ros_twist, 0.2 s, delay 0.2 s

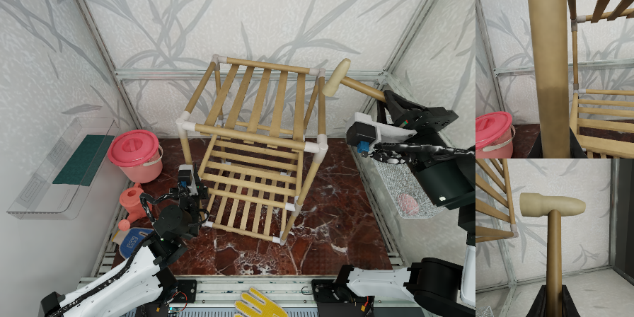R 212 -210 652, 97 18 15, -13 -12 98, 15. L 268 195 370, 98 3 18, 4 -100 -3, 16. Camera -120 64 893, 63 -1 -78, 0 -100 1

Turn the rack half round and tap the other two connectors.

right_twist: {linear: {x: 0.000, y: 0.000, z: 0.000}, angular: {x: 0.00, y: 0.00, z: 0.00}}
right_gripper: {position: 0.000}
left_twist: {linear: {x: 0.067, y: 0.073, z: 0.008}, angular: {x: -0.04, y: -0.01, z: -0.43}}
left_gripper: {position: 0.000}
